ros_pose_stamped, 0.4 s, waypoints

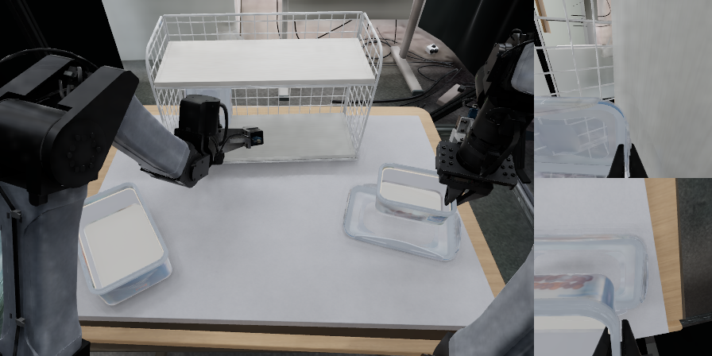R 293 -323 94, -1 1 -100, -27 -96 -1, 9. L 524 112 38, 89 5 -45, -45 -3 -89, 5. Camera -67 -29 556, 66 2 -75, 2 -100 -1
right_pose: {position: {x: 0.2935, y: -0.3226, z: 0.0943}, orientation: {x: -0.990, y: 0.139, z: 0.005, w: 0.005}}
right_gripper: {position: 0.0093}
left_pose: {position: {x: 0.5241, y: 0.1117, z: 0.0385}, orientation: {x: -0.618, y: 0.585, z: -0.362, w: 0.380}}
left_gripper: {position: 0.0054}

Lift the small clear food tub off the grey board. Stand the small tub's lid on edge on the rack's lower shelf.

right_pose: {position: {x: 0.2935, y: -0.3226, z: 0.0944}, orientation: {x: -0.990, y: 0.139, z: 0.005, w: 0.004}}
right_gripper: {position: 0.0000}
left_pose: {position: {x: 0.5271, y: 0.1121, z: 0.0420}, orientation: {x: -0.614, y: 0.579, z: -0.370, w: 0.388}}
left_gripper: {position: 0.0000}
